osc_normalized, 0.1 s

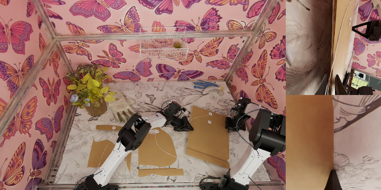R 320 -448 14, 1 0 -100, -31 -95 0, 0. L 326 -209 29, -21 -85 -48, -12 -46 88, 13. Camera -111 69 904, 63 1 -78, -1 -100 -2

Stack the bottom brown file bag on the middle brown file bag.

[0.003, -0.001, 0.073, -0.002, -0.004, -0.001, 1.00, 0.002, 0.002, -0.003, 0.003, 0.007, 0.005, 1.00]
